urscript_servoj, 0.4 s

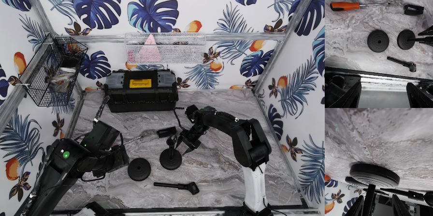R joints 26 121 88 -60 -37 63, 301 -43 55, -31 52 -79, -65 -73 -23, 44. L joints -34 57 78 -87 0 -51, 152 203 264, 34 -21 -92, 25 -92 30, 67. Camera -118 54 883, 64 -1 -77, -2 -100 0
servoj([0.4559, 2.1152, 1.5436, -1.0482, -0.6501, 1.0935]) # right
rq_move(135) # right
servoj([-0.5911, 0.9980, 1.3549, -1.5200, -0.0070, -0.8919]) # left
rq_move(71) # left

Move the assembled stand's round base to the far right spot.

servoj([0.4857, 2.2788, 1.8458, -1.3742, -0.7654, 1.2104]) # right
rq_move(134) # right
servoj([-0.5767, 0.9588, 1.3553, -1.5170, -0.0022, -1.2661]) # left
rq_move(73) # left
